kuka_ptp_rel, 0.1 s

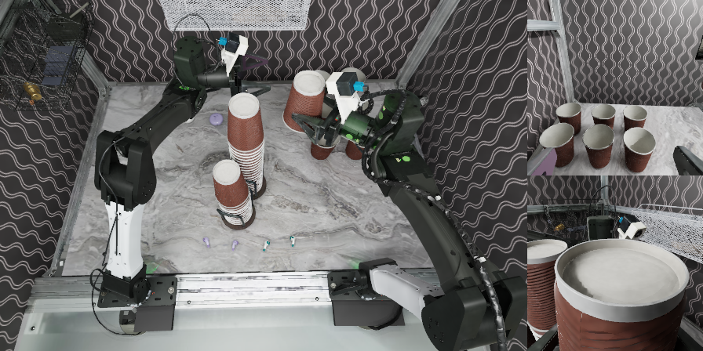R joints 10 68 56 6 -45 -5, 342 -128 360, 58 81 -8, 81 -58 1, 77. L joints -21 130 110 22 68 -3, 492 -42 299, 5 -100 -1, -100 -5 3, 89. Camera -46 -25 830, 43 -1 -90, -2 -100 0

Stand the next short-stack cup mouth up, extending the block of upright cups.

R: PTP_REL {A1 -1.37, A2 8.09, A3 4.54, A4 0.98, A5 -3.55, A6 -1.83}
R: GRIP(74.6)
L: GRIP(90.2)
